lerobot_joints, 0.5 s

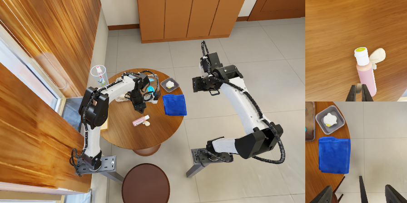R joints 13 72 79 -69 6 12, 284 -262 249, 47 0 -88, 0 -100 0, 69. L joints -38 118 93 -70 14 40, 268 54 69, -22 -13 -97, -95 -21 25, 8. Camera -193 2 900, 53 -2 -85, -7 -100 -3
{"right_j1.pos": 13.1, "right_j2.pos": 72.2, "right_j3.pos": 79.1, "right_j4.pos": -69.3, "right_j5.pos": 5.9, "right_j6.pos": 11.7, "right_grip.pos": 74, "left_j1.pos": -37.6, "left_j2.pos": 117.8, "left_j3.pos": 92.8, "left_j4.pos": -70.3, "left_j5.pos": 14.0, "left_j6.pos": 40.0, "left_grip.pos": 9}

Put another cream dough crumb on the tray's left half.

{"right_j1.pos": 13.1, "right_j2.pos": 72.2, "right_j3.pos": 79.1, "right_j4.pos": -69.3, "right_j5.pos": 5.9, "right_j6.pos": 11.7, "right_grip.pos": 74, "left_j1.pos": -31.5, "left_j2.pos": 124.9, "left_j3.pos": 105.0, "left_j4.pos": -72.2, "left_j5.pos": 6.0, "left_j6.pos": 24.5, "left_grip.pos": 2}
